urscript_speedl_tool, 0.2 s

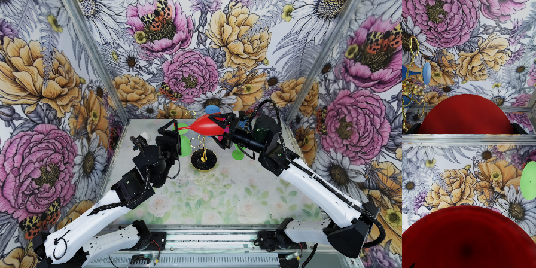R 40 445 420, -87 2 49, 2 100 -1, 80. L -88 445 398, 21 0 98, 0 -100 0, 74. Camera 878, 0 76 65, 100 0 0

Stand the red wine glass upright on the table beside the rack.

speedl(in_tool([-0.005, -0.001, 0.003, 0.02, 0.00, -0.01]), a=5) # right
rq_move(148) # right
speedl(in_tool([0.003, 0.001, -0.001, 0.00, 0.01, -0.01]), a=5) # left
rq_move(163) # left
